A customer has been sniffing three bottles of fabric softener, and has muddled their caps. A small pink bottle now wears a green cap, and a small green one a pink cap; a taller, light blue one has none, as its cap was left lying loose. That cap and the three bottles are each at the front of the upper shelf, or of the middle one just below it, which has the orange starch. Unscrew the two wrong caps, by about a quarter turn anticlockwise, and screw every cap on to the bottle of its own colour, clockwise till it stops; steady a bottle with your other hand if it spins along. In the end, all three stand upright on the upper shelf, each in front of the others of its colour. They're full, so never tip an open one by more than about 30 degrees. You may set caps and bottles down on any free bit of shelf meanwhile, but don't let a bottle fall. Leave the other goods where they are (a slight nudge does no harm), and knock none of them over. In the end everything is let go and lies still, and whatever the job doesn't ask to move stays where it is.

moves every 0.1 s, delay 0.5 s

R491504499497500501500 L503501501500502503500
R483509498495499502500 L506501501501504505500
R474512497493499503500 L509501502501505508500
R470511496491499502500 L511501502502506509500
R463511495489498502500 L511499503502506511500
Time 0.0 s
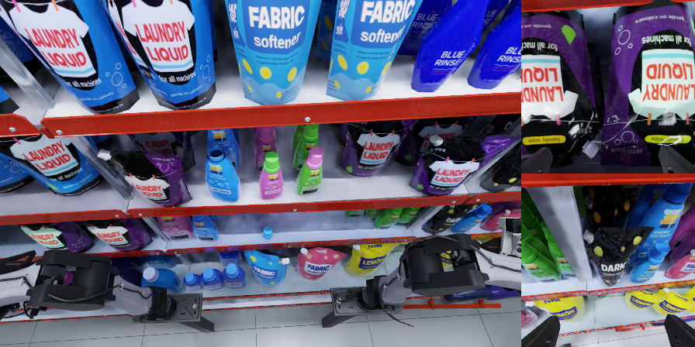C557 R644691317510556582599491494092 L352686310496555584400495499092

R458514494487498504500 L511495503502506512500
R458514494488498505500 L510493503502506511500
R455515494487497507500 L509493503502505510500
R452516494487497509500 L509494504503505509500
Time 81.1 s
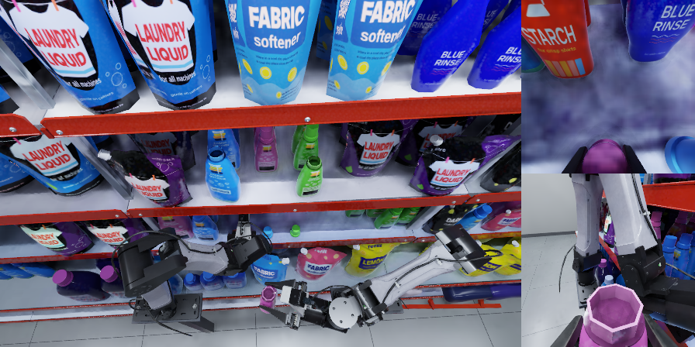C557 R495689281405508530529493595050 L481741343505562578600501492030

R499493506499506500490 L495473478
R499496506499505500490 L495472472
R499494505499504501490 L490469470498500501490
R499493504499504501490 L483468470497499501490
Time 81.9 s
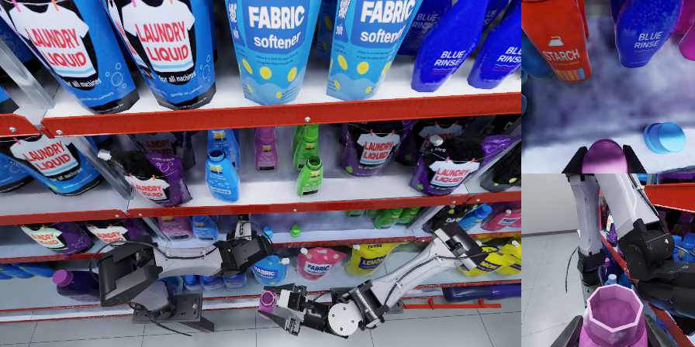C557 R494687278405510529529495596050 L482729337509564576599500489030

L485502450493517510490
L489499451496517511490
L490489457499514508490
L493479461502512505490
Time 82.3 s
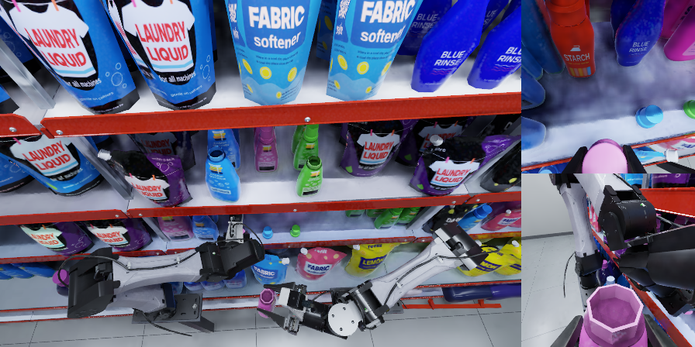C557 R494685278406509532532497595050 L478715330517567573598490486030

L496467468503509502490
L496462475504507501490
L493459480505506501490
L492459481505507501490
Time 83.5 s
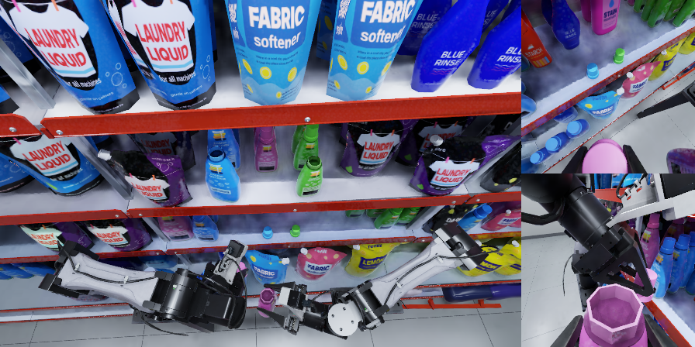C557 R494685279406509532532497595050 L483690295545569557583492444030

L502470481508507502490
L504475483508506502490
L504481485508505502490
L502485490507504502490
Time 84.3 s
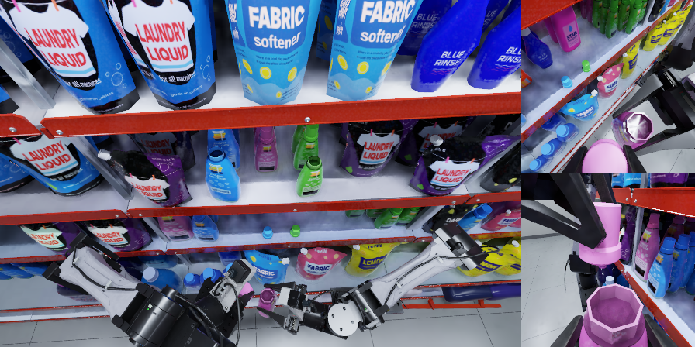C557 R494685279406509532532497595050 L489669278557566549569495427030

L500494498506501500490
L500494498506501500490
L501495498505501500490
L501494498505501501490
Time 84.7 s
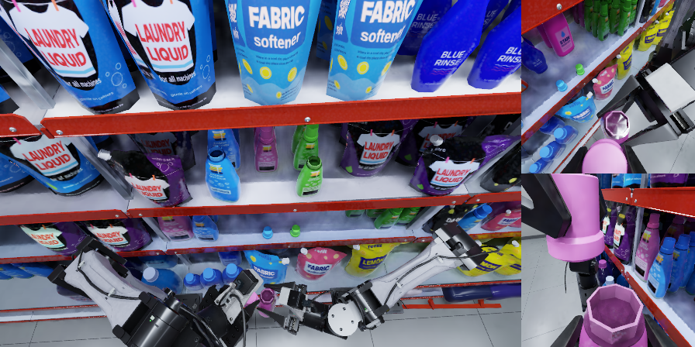C557 R494685279406509532532497595050 L492666275558565549567497425030

L499495499505501501490
L497496501505501501490
L495498502505501501490
L494498503505500501490
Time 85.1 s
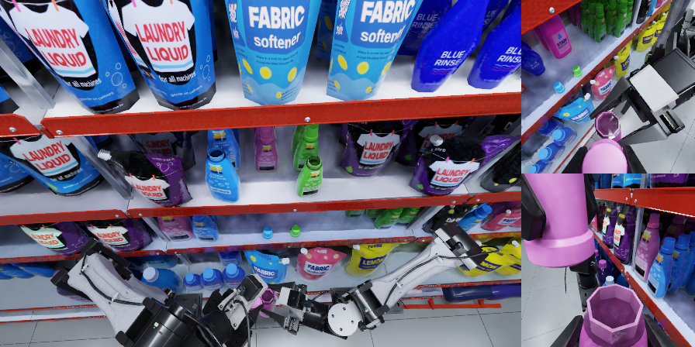C557 R494685279406509532532497595050 L494666273559564549566497425030

L494498503505500501490
L494498503505500501490
L495498503505500501490
L497498503503500500490
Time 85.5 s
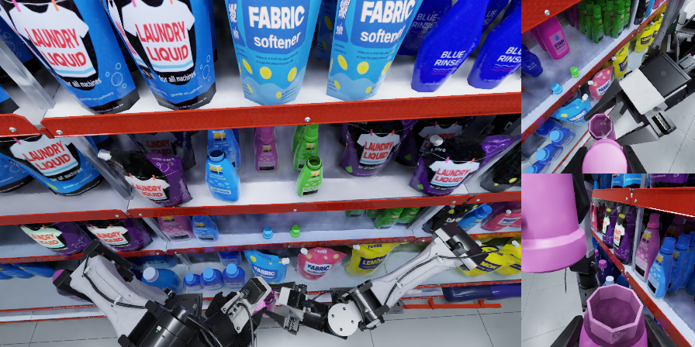C557 R494685279406509532532497595050 L495665272559564549566497425030

L498499503
hold
hold
hold
L503504504501500498507
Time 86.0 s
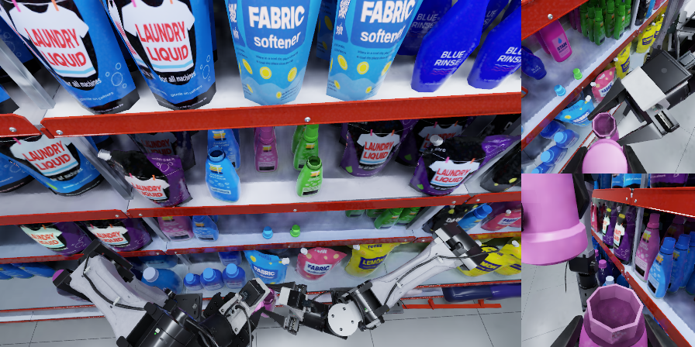C557 R494685279406509532532497595050 L494665273559563551565501424030

L506507507503500495500
L510508510505500492500
L515504511504500488500
L517500510505500484500
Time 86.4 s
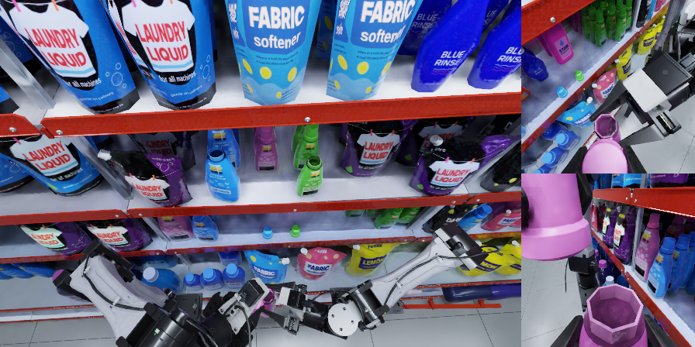C557 R494685279406509532532497595050 L494664273559562551565501424030

L517498508506500483500
L514497504504500486500
L512497501502500490500
R500498500 L510498499500501493500
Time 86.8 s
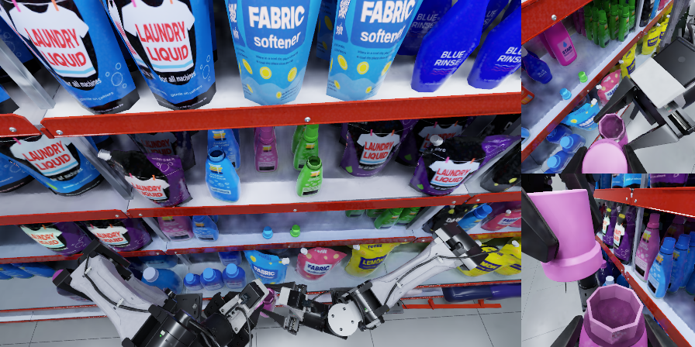C557 R494685279406509532532497595050 L494669275560559555565506424031

R500498500 L507499499499501495500
R500498500 L506500500498501496500
R500498500 L505502500498501497500
R500498500 L507503503498500497500
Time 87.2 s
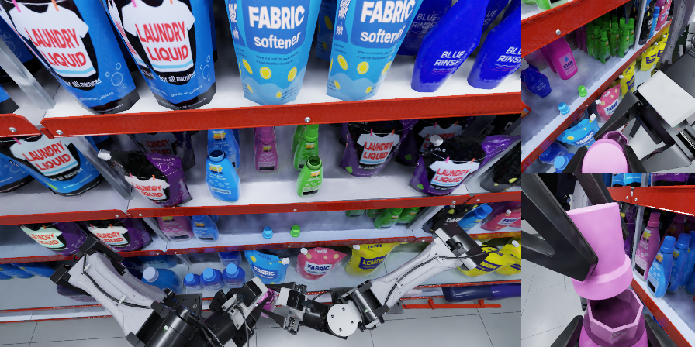C557 R494686279406510532532496595050 L497670278565548559566503425031

R500498501 L508503505
R500498500 L507502506
R500498501 L506503504494501504500
R500498501 L505504504490501509500
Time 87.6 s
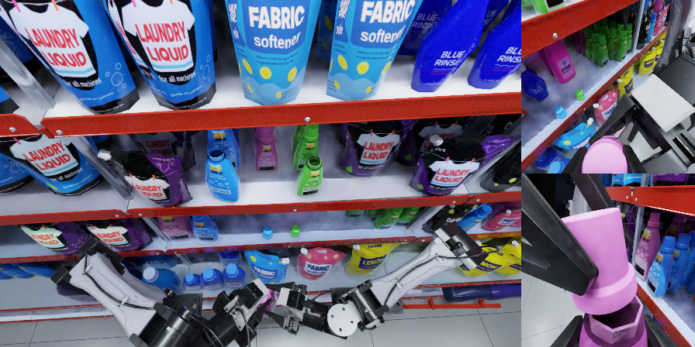C557 R494686279406510532532496595050 L498671278567546559565502424031

L504505504487501512500
L504507502486502515500
L502512500490502513500
L501514499494502509500
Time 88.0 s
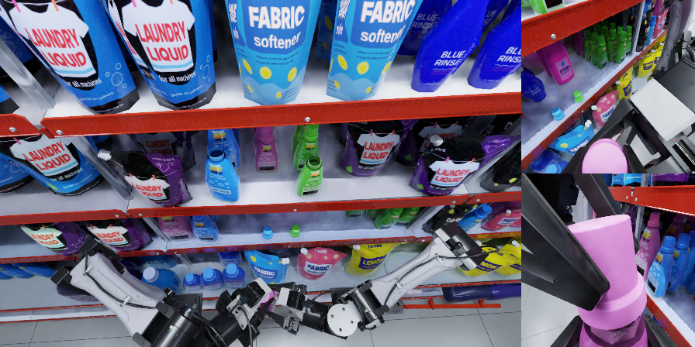C557 R494686279406510532532496595050 L500671278567546559566501425031

L500511499497502506500
L501509498497502504500
L501509498497502504500
L501509498497502505500
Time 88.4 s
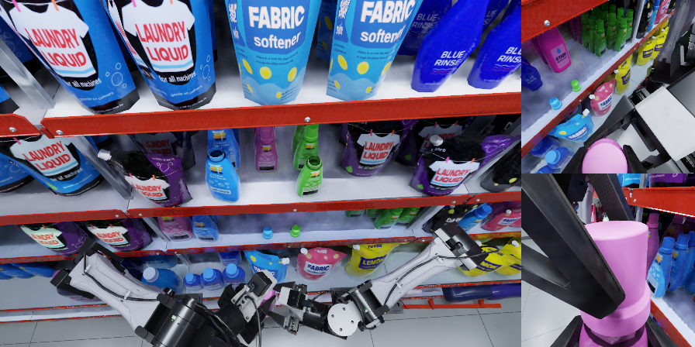C557 R494685279406509533533497594050 L500672279562559552566498425031

L501509498497502505500
L501509498497502504500
L501508499498501504500
L501507499499501503500
R500497500 L500506499
R500496500 L500505499
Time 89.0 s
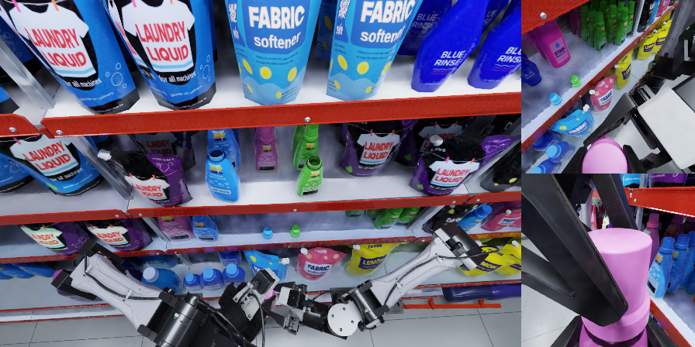C557 R494685279406509533532496595050 L500672279561560552566498425031

R500496500 L500505499
R500497500 L500504499
R500496500 L500504499
R500497500 L500504499
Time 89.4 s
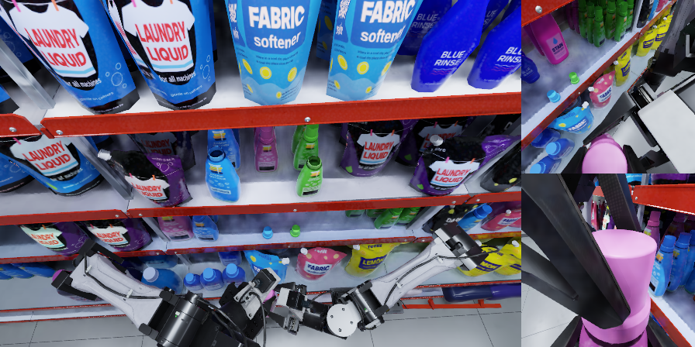C557 R494686279406510532532495595050 L500673279560562550565498424031

R500497501 L500504499
R500496501 L500504499
R500496501 L500504499
R500496500 L500504499
R500496500 L500503499
R500496500 L500503499
R500496500 L500503500
R500496500 L500503500
R500496500 L500503500
R500496501 L500503500
R500496501 L500503500
R500496500 L500503500
R500496500 L500503500
R500496500 L500503500
R500496500499497502490 L500503500500505501490
R500496499499493502490 L500503499500509501490
R499496497499489502490 L500502499500513501490
R498494494500485502490 L500500497499517500490
R498494492500484501490 L500500495499519501490
R499495491500483501490 L500500494499520501490
R499495489500482501490 L501500492500520501490
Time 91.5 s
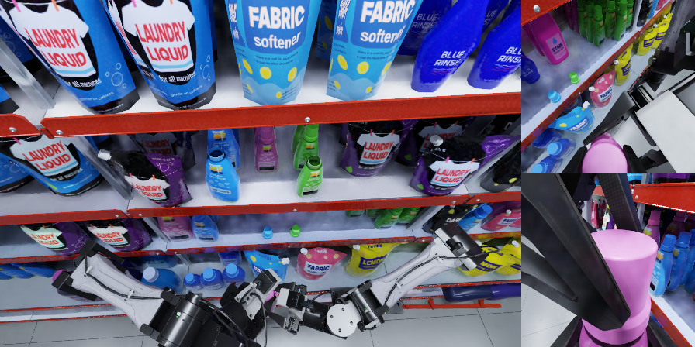C557 R494687279406511532531495595050 L500674279561562550564499423030

R500496489500482501490 L501501492500521501490
R500496488501482501490 L501501491500521501490
R500495488501481502490 L501500491500521501490
R500495487501481502490 L501500490500521501490
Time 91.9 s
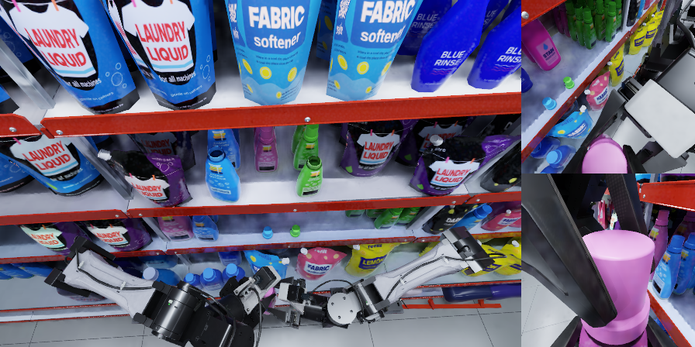C557 R494687280403511522522496598050 L500674281567561542554499416030

R500495487501481502490 L500501490500521501490
R500495487501481502490 L500501490500521500490
R501495488501482502490 L500500491500521499490
R501495489501482502490 L501499492500520499490
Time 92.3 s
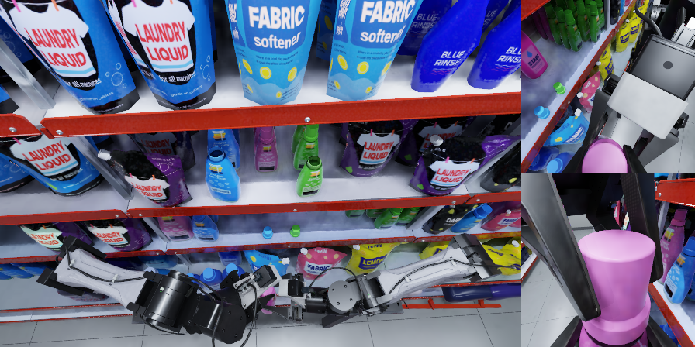C557 R494687280401512509509497600050 L500674281572562531541499409030

R502494489501482502490 L501497492501520498490
R502494489501482502490 L501497492501520498490
R501494489501482502490 L500496492501520497490
R501495490500482502490 L499495492501520497490
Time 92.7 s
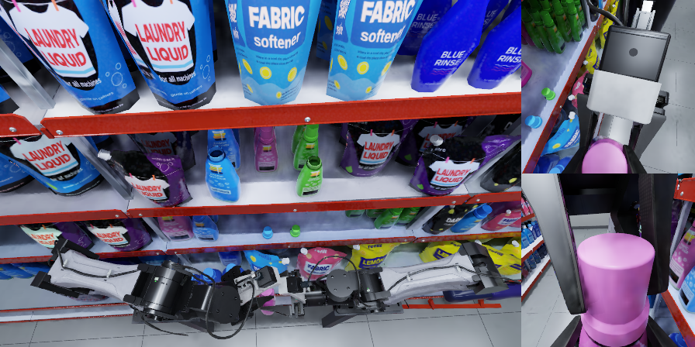C557 R494687279401512495495498600050 L500675280575563518524499403030

R500495489501482502490 L498496492502520497490
R499494489501482502490 L498495492502520497490
R499493489501482502490 L498494492502520497490
R499493490501482502490 L497494493502519497490
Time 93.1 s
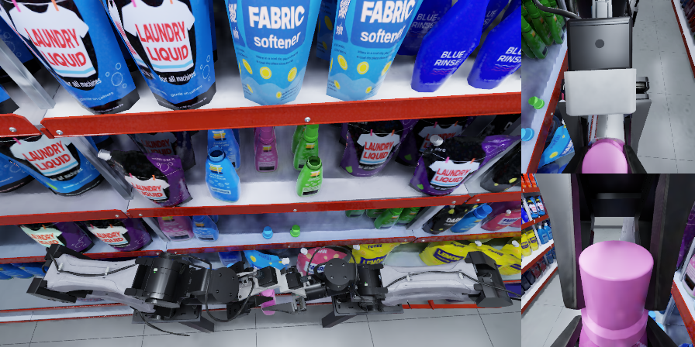C557 R495687278402511482481498598050 L501675280577564505508498400030

R500493491501482501490 L498494493502519497490
R500493491501482501490 L497493494502519497490
R501494491501481501490 L497493494502519497490
R500494492501485501490 L497492494502514497490
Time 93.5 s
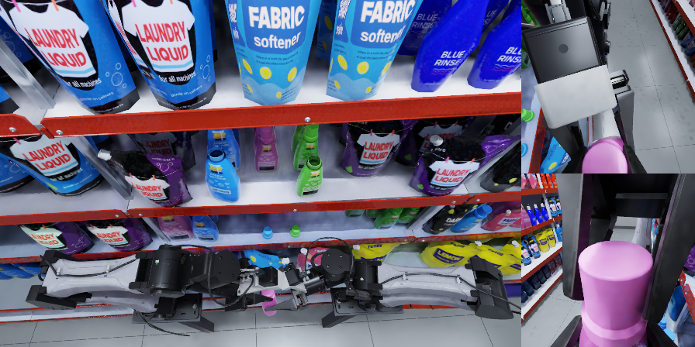C557 R495687277405510469469499595050 L501676280577564491491497400030

R500493493501489501490 L498491495503509497490
R500493494500493501490 L498491496503505498490
R499493496500495501490 L498492498503502498490
R498494498500496501490 L497493500503501498520
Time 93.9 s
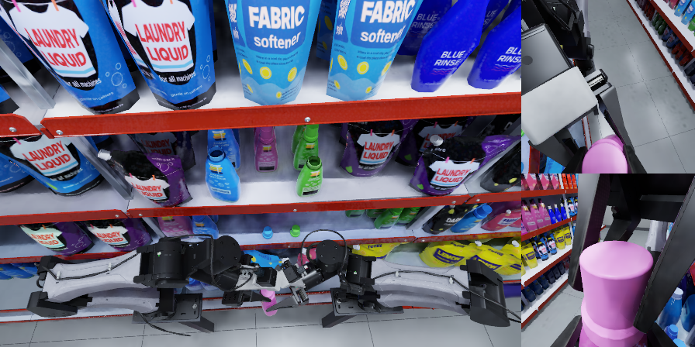C557 R495687276411510457456499590050 L501676279575562478475496403030

R498495498500497500490 L497493501503500499520
R498496499 L498495501502499499514
R500509500499499496490 L502490503502499496500
R500511500499500495490 L502492502502498497500
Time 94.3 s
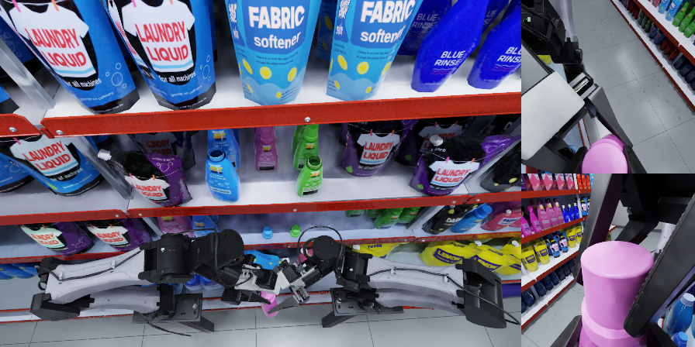C557 R496687275413509451450499587050 L501675278574561472467497406030

R500510500499500495490 L502492502502499496500
R500510501499507496490 L502491503502491497500
R499510501499513496490 L502491504502483497500
R499510503498519496490 L502491505501476497500
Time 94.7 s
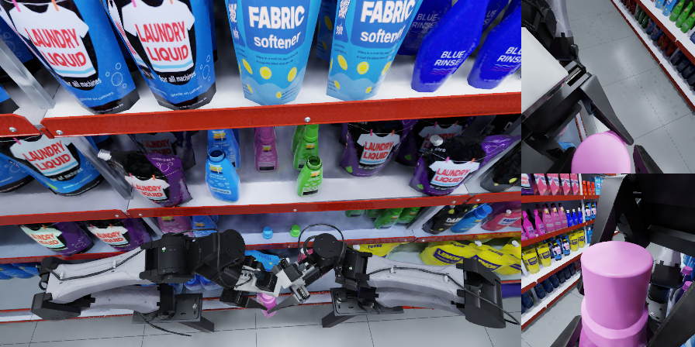C557 R495683274415506448448496585050 L500677277571564471466496406049

R501511505497523495490 L503492507500472496500
R501516509496526494490 L502497511498469498500
R500521511495527492490 L502501513498467499500
R500524513495528492490 L501503515498466500500
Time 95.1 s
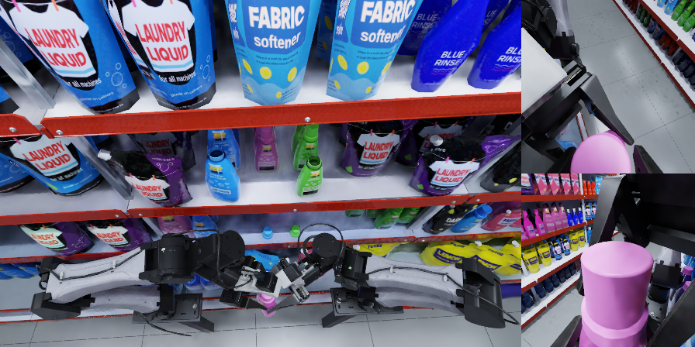C557 R495682274413506450450495586050 L500676277572565475469498405049

R500524515496528492490 L500503517498465499500
R501524516496529493490 L499503518498464499500
R502523517496529493490 L499503518499464500500
R503521517497529494490 L498501519499464500500
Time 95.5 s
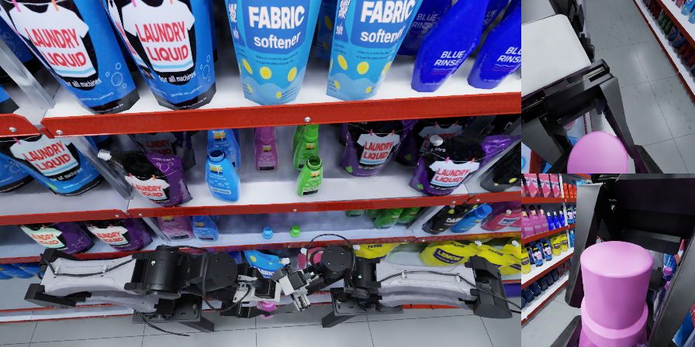C557 R494679273406504466466493594050 L500674275577563491488500401049

R504520519497530495490 L496499520500464500500
R504519520498530496490 L494498520500464499500
R503518522497531496490 L495497516500465498500
R503514522497532498490 L495494513500466497500
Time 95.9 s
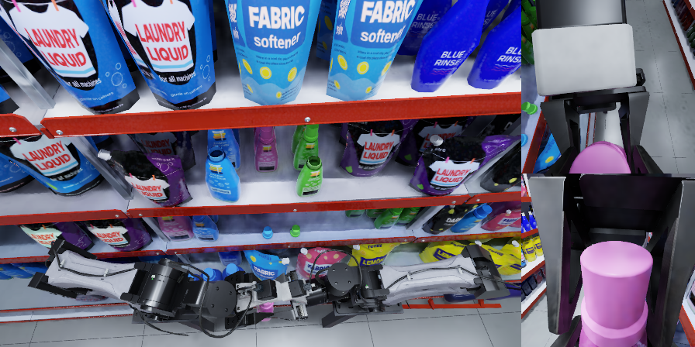C557 R493680273401505486486495599050 L501675274577563510513499401049

R504511522497532498490 L495492513500467495500
R505506522497526500490 L495492511500475495500
R507502522497520501490 L495493510500484495500
R507503520497515501490 L495493507500490495500
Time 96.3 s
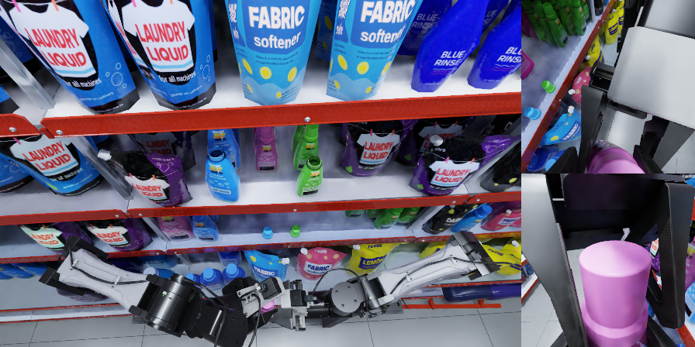C557 R493682273400507505505495600050 L501677276568566532541501409049

R506506515498511500490 L497493504500494496500
R506507511498508499490 L499493502499496496500
R505509509499507498490 L501493501499497496500
R505510507499505498490 L501494500500498497500
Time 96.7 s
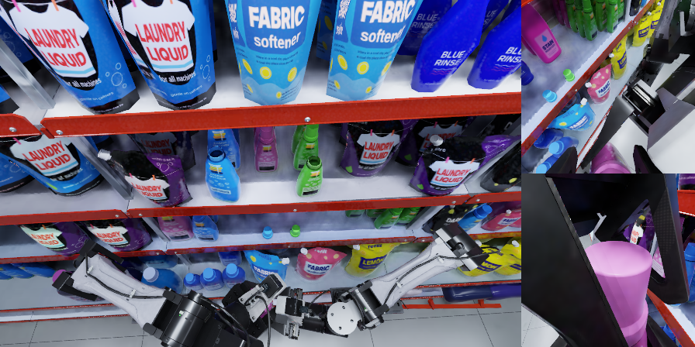C557 R492684275403508523523495597050 L500676278559565548561502421049

R504510506500504497490 L501496500
R503510504501502497490
R502510502501501497490
R502510500502500497490
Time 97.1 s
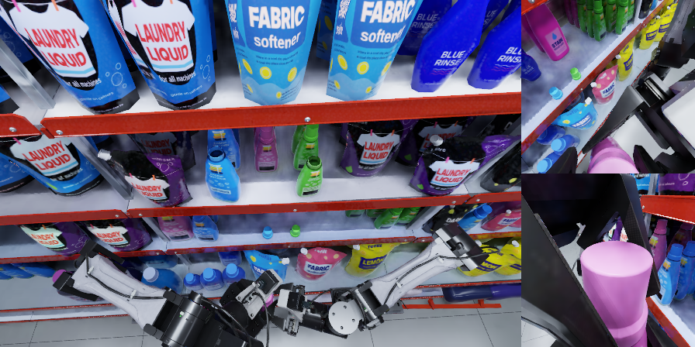C557 R493683277405507529529497596050 L500675279558564550565501424049

R501510500502500497490
R501509500502499497490
R500506500502499497490
R500504500
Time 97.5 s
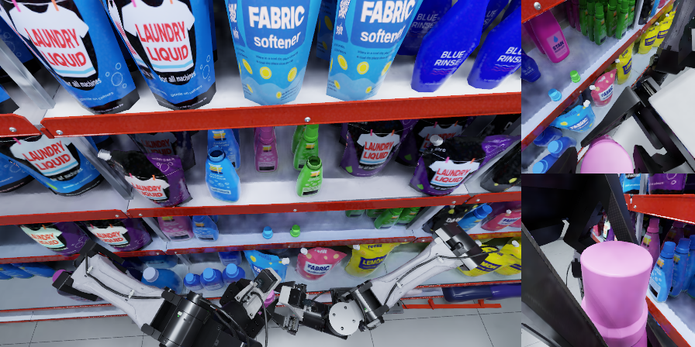C557 R493682279406507533533499595050 L500674279559563551566499425049

hold
hold
hold
R500499498
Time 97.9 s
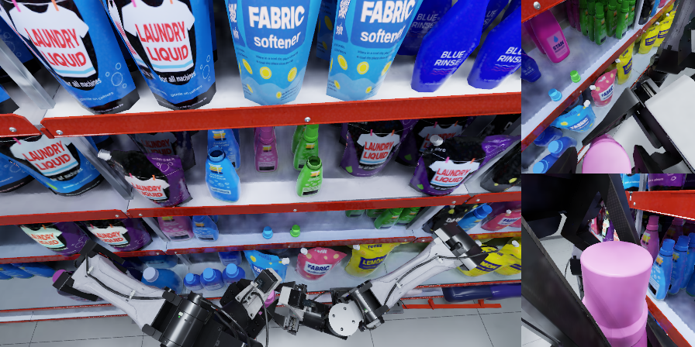C557 R494685279406508533533497594050 L500674279559563551566499425049

R500499498
R500499498
hold
hold
